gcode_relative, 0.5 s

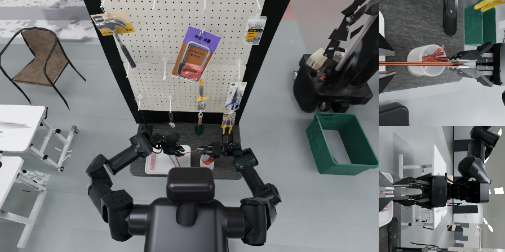R 459 -50 228, 3 100 -9, 100 -3 0, 3. L 462 57 189, -1 -70 -71, -100 2 -1, 23. Camera -160 -28 1394, 56 3 -83, 3 -100 -2

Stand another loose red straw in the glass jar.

T1 G91 G1 X6.4 Y-67.0 Z-4.8 A-18.4 B0.6 C0.8 S0.0
T2 G91 G1 X-18.4 Y-65.4 Z-25.8 A-0.1 B-0.1 C-0.1 S23.7
